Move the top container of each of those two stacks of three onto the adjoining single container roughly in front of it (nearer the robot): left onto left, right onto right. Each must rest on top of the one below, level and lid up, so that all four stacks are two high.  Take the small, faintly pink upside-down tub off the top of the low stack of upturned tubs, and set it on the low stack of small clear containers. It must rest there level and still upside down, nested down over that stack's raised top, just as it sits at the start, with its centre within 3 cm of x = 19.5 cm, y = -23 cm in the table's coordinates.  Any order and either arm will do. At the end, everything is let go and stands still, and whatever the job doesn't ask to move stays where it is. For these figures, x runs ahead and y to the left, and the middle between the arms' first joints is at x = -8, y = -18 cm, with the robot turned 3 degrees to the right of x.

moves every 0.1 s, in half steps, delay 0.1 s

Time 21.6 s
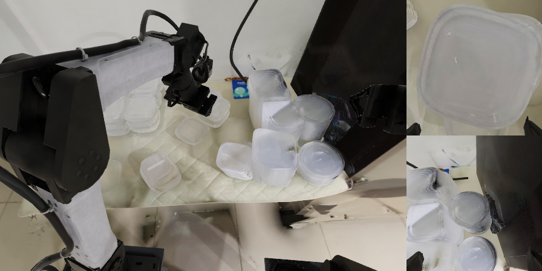C555 R575569310505557582600502493092 L489619352517594529586500448091

L511510515
L511508512
L508506512501504498500
L506506511
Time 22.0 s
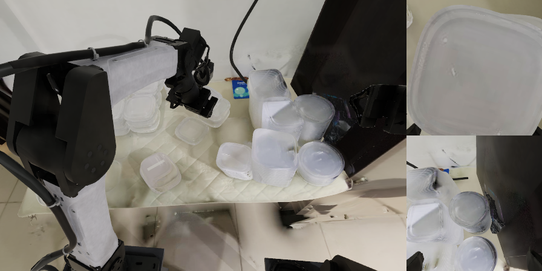C555 R575569310505557582600502493092 L489623353517594528585500448091

L509508511
L509502511501504498500
L508496509
L508492509
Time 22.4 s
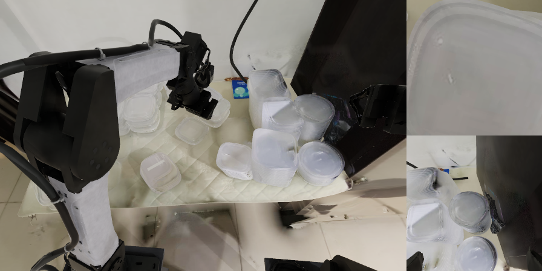C555 R575569310505557582600502493092 L489625353516595527585500448091

L508488509
L508486509
L506486511
L506488511
L505492507
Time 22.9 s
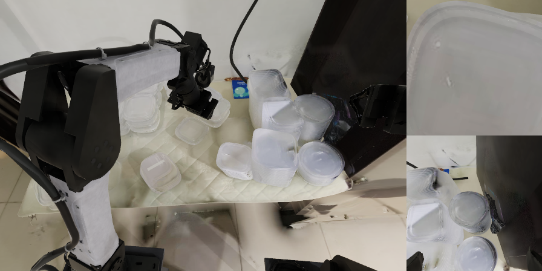C555 R575569310505557582600502493092 L490625354517595528585500447091

L502498501
hold
hold
L502498501500500500495
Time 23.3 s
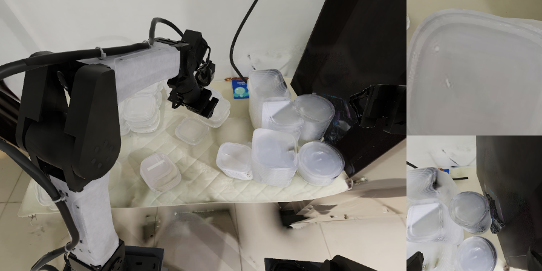C555 R575569310505557582600502493092 L490624355517594528585501447091

L502498501500500500495
L500500500500500500494
L500500497500500500494
L500500497500500500495
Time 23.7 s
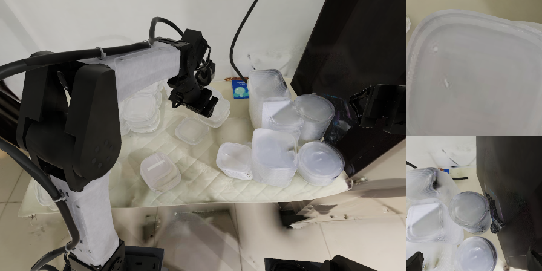C555 R575569310505557582600502493092 L490624355517594528585501447088

L500500497500500500495
L500500497500500500507
hold
hold
hold
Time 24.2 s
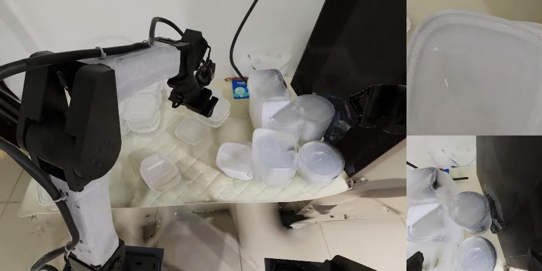C555 R575569310505557582600502493092 L490624355517594528585501447088

L500480497501500498500
L498458499504498498500
L492448491
L485438487505496497500
L472446468507492495500
L461462450508488494500
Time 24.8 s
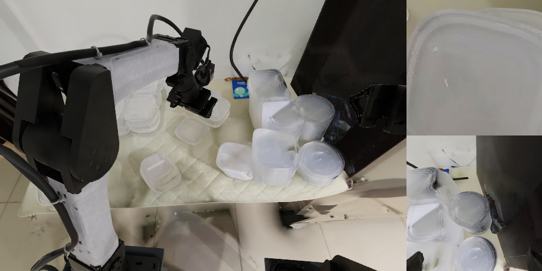C555 R575569310505557582600502493092 L489622352516595526585500447088

L459482443507488495500
L453494438504486495500
L452496440504484495500
L455492448507484495500
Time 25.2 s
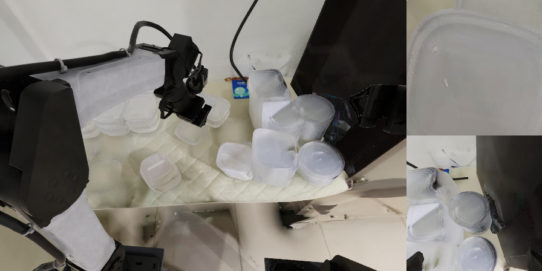C555 R575569310505557582600502493092 L484621342517594528586500449088

L466496460508486494500
L471506470507488495500
L472512471503488497500
L476510476503490497500
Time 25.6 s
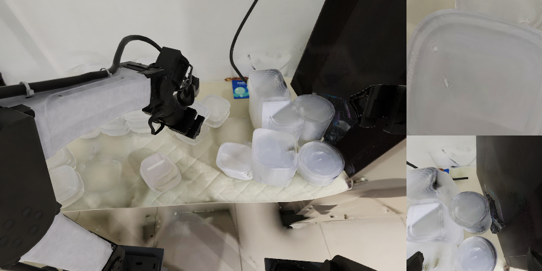C555 R575569310505557582600502493092 L480622335518593532588499452088

L482506490504490498500
L487504500504492498500
L490506502504494498500
L490512502504494498500
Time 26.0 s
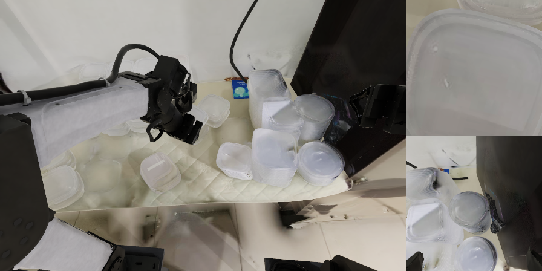C555 R575569310505557582600502493092 L480624334518593533588499453088

L490514499503494500500
L491514498
L491510498
L490508497
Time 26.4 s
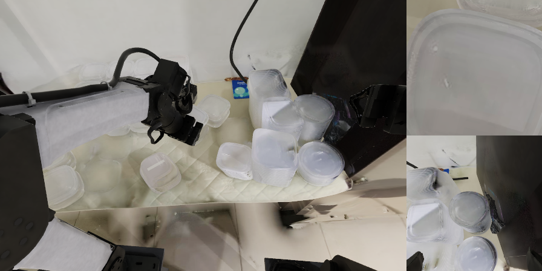C555 R575569310505557582600502493092 L480626334519592534588499453088

L490508497
L490506497
L490506497
L490506497
L491504498
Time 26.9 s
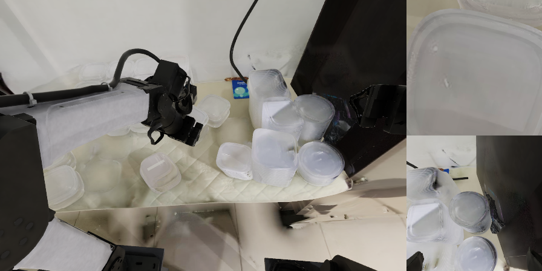C555 R575569310505557582600502493092 L480627334519592534589499454088

L493500502
L495498503
L495498503
L496498502
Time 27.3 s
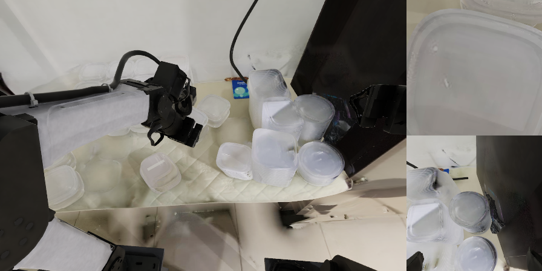C555 R575569310505557582600502493092 L479627333519592534589498455088

L496498502
hold
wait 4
L504506501
L506512502
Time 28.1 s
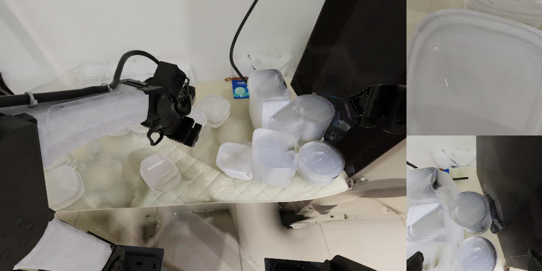C555 R575569310505557582600502493092 L479627334518592534590499455088

L509518502
L507518498
L507522498
L507528498496502502500
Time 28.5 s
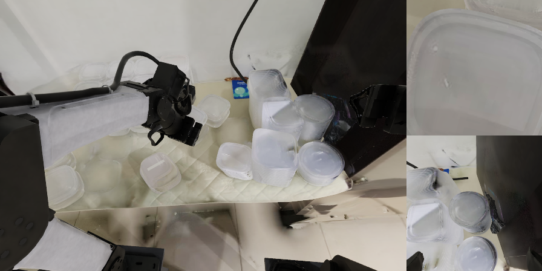C555 R575569310505557582600502493092 L479627335519591537590499456088

L508532499496502502500
L505538497493502502500
L505532494492502503500
L505526494492502503500
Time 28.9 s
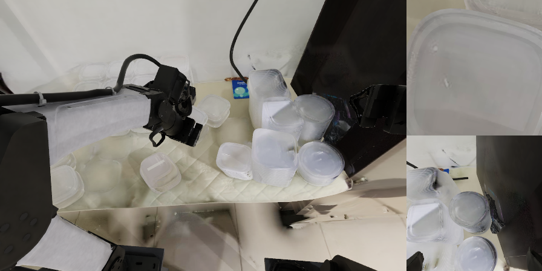C555 R575569310505557582600502493092 L479629336519591538590499456088

L505520494493502502500
L505518494493502502500
L505518494493502502500
L507518495493502502500
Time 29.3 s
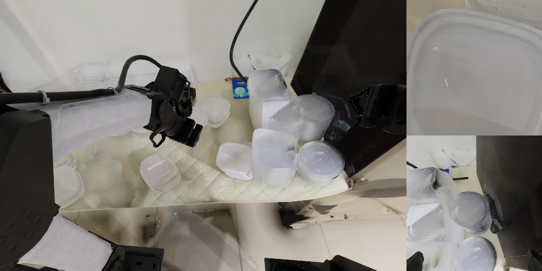C555 R575569310505557582600502493092 L479630336519591537590499456088

L507514495
L504504498
hold
L504498501
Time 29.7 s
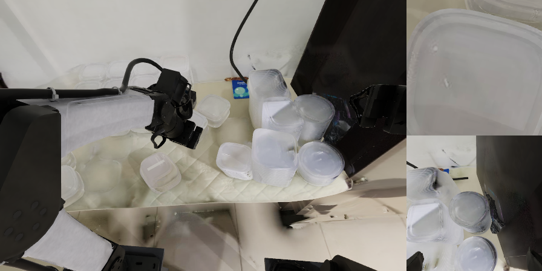C555 R575569310505557582600502493092 L479633335518592534590499456088

L504498501
L503496503
L503496503
L503498503
L503498503
L503498503
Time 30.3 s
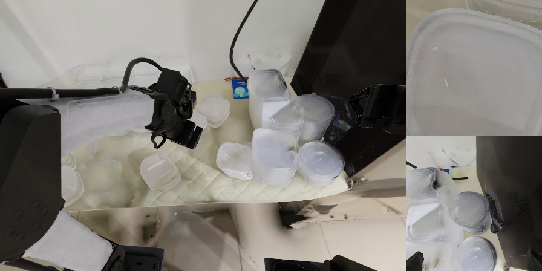C555 R575569310505557582600502493092 L479633335518592534590499456088

L503498503
L503498503
L502498501503502500514
hold
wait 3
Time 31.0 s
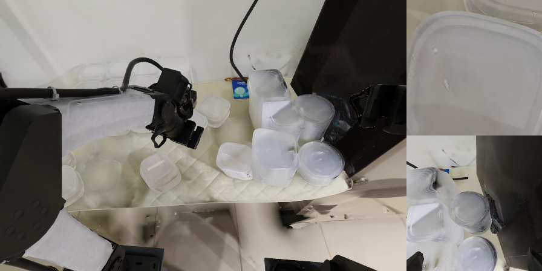C555 R575569310505557582600502493092 L480632335518592534590499456091

hold
hold
hold
hold
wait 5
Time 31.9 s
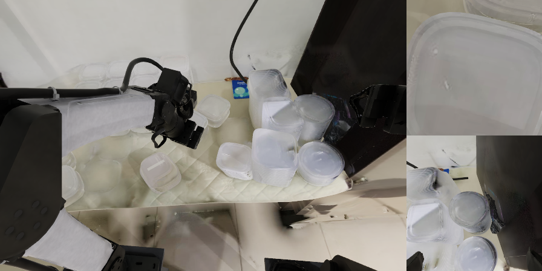C555 R575569310505557582600502493092 L480632335518592535590499456091

hold
hold
hold
hold
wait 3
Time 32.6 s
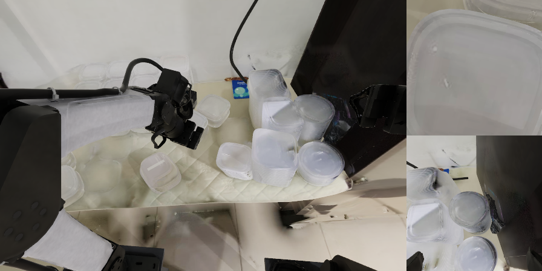C555 R575569310505557582600502493092 L479632335518592535590499456091

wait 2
L497486497501498498500
L494474492504498498500
L492462491505498497500
L489462491504498498500
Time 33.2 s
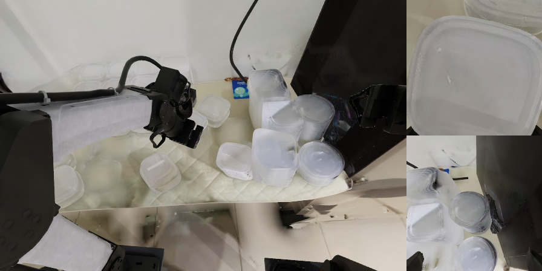C555 R575569310505557582600502493092 L479629335519591537590499456091

L490454494504498498500
L490446499
L485434493504500498500
L482422493507504495500
